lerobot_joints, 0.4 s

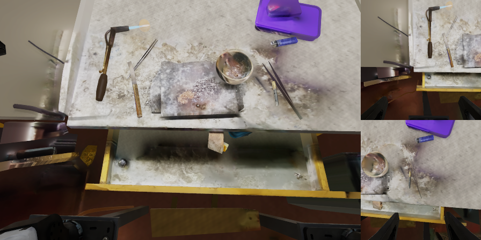R joints 4 80 83 -66 -3 2, 328 -279 250, 46 9 -88, 7 -100 -7, 63. L joints 13 76 97 -84 6 11, 269 354 315, 46 0 -89, 1 -100 1, 95. Camera 94 54 514, 36 3 -93, 3 -100 -2
{"right_j1.pos": 4.2, "right_j2.pos": 79.9, "right_j3.pos": 83.2, "right_j4.pos": -65.5, "right_j5.pos": -3.2, "right_j6.pos": 1.6, "right_grip.pos": 67, "left_j1.pos": 13.3, "left_j2.pos": 75.8, "left_j3.pos": 96.8, "left_j4.pos": -84.3, "left_j5.pos": 6.4, "left_j6.pos": 10.6, "left_grip.pos": 100}

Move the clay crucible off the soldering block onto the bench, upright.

{"right_j1.pos": 9.9, "right_j2.pos": 84.7, "right_j3.pos": 79.1, "right_j4.pos": -55.1, "right_j5.pos": -1.9, "right_j6.pos": 6.8, "right_grip.pos": 52, "left_j1.pos": 13.3, "left_j2.pos": 75.8, "left_j3.pos": 96.8, "left_j4.pos": -84.3, "left_j5.pos": 6.4, "left_j6.pos": 10.6, "left_grip.pos": 100}
